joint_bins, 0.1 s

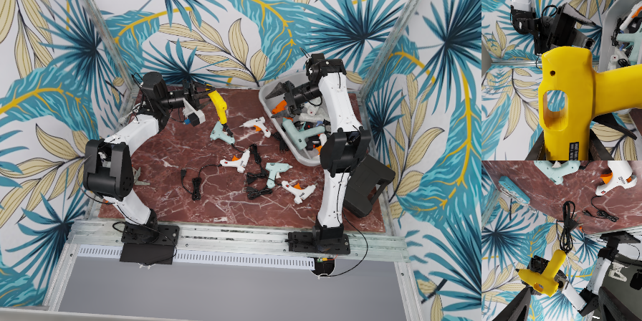R joints 8 122 130 -91 -57 72, 394 -107 280, -6 84 -53, -88 -30 -37, 66. L joints -7 95 66 27 67 90, 404 94 321, 27 -96 -2, -4 1 -100, 34. Camera -188 -31 951, 48 2 -88, 5 -100 0

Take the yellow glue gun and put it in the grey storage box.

131 126 121 131 121 138 172 122 129 129 134 131 137 0
